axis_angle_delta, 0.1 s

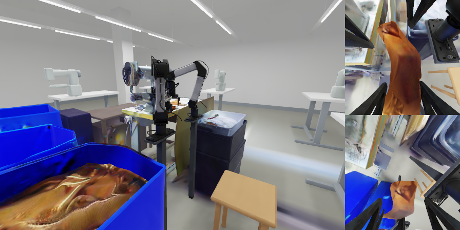R 181 -173 112, -3 -3 -100, -88 -47 4, 88. L 160 -68 85, -1 -69 -72, -100 0 1, 65. Camera -524 910 369, 53 -81 -26, -84 -55 0

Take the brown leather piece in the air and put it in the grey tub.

right position: -0.5 0.1 -1.0; rotation: -0.36 0.93 0.00 2.3; gripper: 8.8
left position: 0.0 0.0 0.0; rotation: -0.92 -0.01 -0.39 0.1; gripper: 2.7
